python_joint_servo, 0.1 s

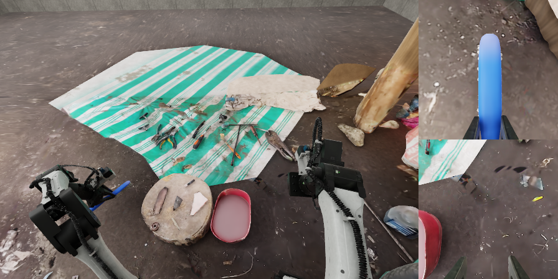R joints -21 70 74 -68 -6 -11, 264 -282 234, 46 -6 -89, -14 -99 -1, 40. L joints 41 135 113 -77 36 96, 383 407 66, 29 -52 -80, -80 -60 10, 20. Camera -41 4 813, 68 -3 -73, -7 -100 -3
right.servo_j([-0.365, 1.213, 1.300, -1.190, -0.107, -0.200])
right.gripper.move(0.040)
left.servo_j([0.722, 2.351, 1.967, -1.339, 0.622, 1.669])
left.gripper.move(0.020)

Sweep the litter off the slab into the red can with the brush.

left.servo_j([0.693, 2.133, 2.027, -1.301, 0.602, 1.515])
left.gripper.move(0.000)
